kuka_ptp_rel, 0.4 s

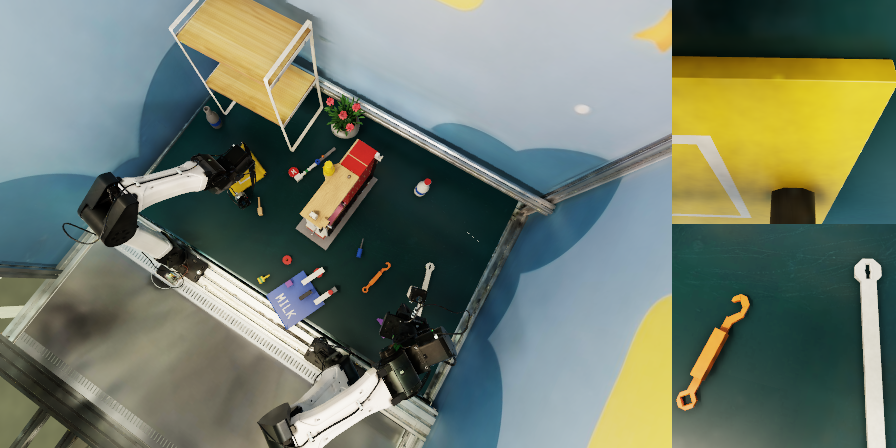R joints -29 59 52 -57 -25 -38, 238 -357 171, 55 16 -82, 26 -96 -1, 0. L joints -11 96 54 -41 -30 101, 306 328 36, 20 46 -86, -93 36 -2, 37. Camera 183 -180 1007, 18 11 -98, 53 -84 1

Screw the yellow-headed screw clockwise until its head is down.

L: PTP_REL {A1 0.22, A2 -0.11, A3 -0.12, A4 0.12, A5 0.48, A6 0.35}
L: GRIP(38.4)
